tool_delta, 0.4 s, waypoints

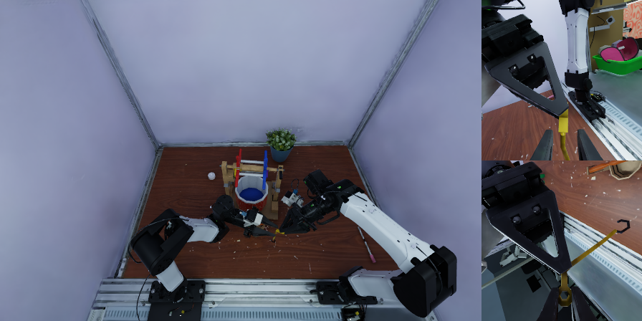R 127 669 250, -76 58 -29, 62 78 -7, 16. L 93 688 257, 93 -3 -37, -36 20 -91, 27. Camera 895, -2 77 64, 100 3 0

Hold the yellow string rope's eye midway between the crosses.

R500500500500501500484 L503499499501500501499
